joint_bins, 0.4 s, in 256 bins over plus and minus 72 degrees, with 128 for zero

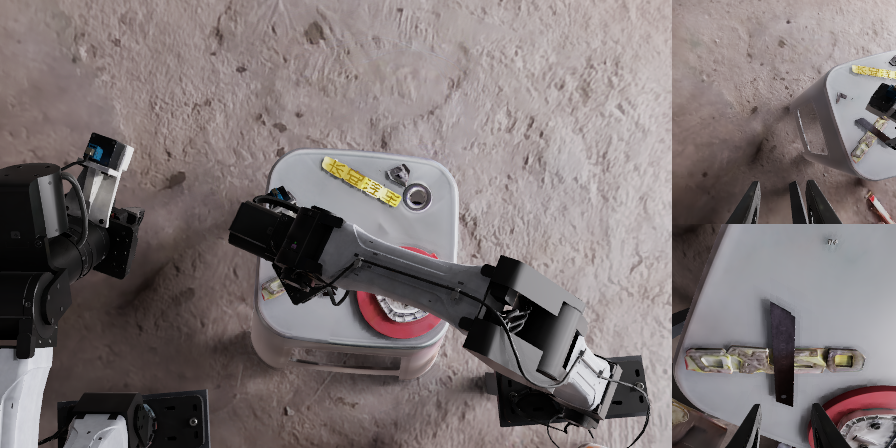R joints 61 120 90 -61 0 36, 191 34 48, 0 -1 -100, 42 -91 1, 38. L joints -5 61 64 -61 11 17, 258 256 232, 50 -23 -84, -42 -91 0, 34. Camera 60 21 1065, 19 -2 -98, -8 -100 0

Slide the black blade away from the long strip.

128 128 128 128 128 128 100 128 128 128 128 128 128 97
